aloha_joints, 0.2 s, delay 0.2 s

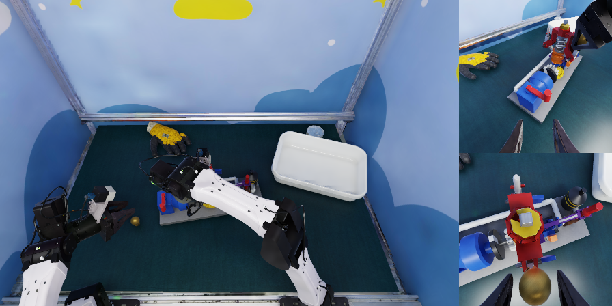R joints 59 121 120 -83 33 64, 300 7 184, 51 -21 -83, -19 -97 13, 45. L joints 17 42 32 -31 55 35, 235 235 196, 66 -65 -38, -71 -71 0, 32. Camera -125 -58 883, 64 -1 -77, -1 -100 0
[0.302, 0.736, 0.556, -0.538, 0.966, 0.612, 0.33, 1.023, 2.108, 2.096, -1.446, 0.573, 1.122, 0.47]

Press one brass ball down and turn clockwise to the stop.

[0.302, 0.736, 0.556, -0.538, 0.966, 0.612, 0.54, 0.994, 2.026, 1.980, -1.400, 0.572, 0.911, 0.57]
